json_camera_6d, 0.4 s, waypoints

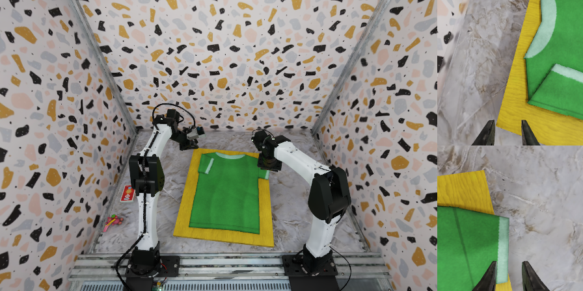R 247 104 905, 27 40 88, 93 12 -34, 29. L -117 -4 978, 60 33 73, 17 84 -52, 29. Camera 878, 1 -65 -76
{"right": {"position": [0.247, 0.104, 0.905], "rotation": [0.241, -0.909, 0.340, 0.934, 0.121, -0.337], "gripper": 0.029}, "left": {"position": [-0.117, -0.004, 0.978], "rotation": [0.783, -0.431, -0.449, 0.167, 0.840, -0.516], "gripper": 0.029}}

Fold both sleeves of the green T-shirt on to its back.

{"right": {"position": [0.247, 0.108, 0.907], "rotation": [0.235, -0.905, 0.354, 0.935, 0.111, -0.337], "gripper": 0.029}, "left": {"position": [-0.117, -0.003, 0.978], "rotation": [0.786, -0.435, -0.439, 0.173, 0.836, -0.521], "gripper": 0.029}}
